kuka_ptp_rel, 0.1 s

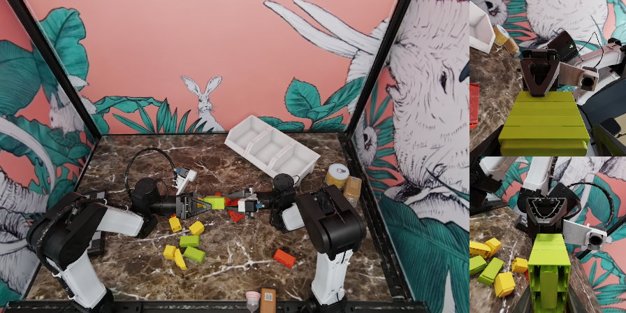R joints 19 105 35 71 -73 -39, 281 -38 172, -4 100 1, 78 2 62, 31. L joints -25 102 35 66 66 -50, 267 8 178, -2 -100 -1, -61 1 79, 87. Camera -144 -92 882, 65 3 -76, 1 -100 -3

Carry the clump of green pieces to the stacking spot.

R: GRIP(0.0)
L: PTP_REL {A1 0.00, A2 0.02, A3 -0.05, A4 0.11, A5 0.00, A6 0.00}
L: GRIP(86.5)
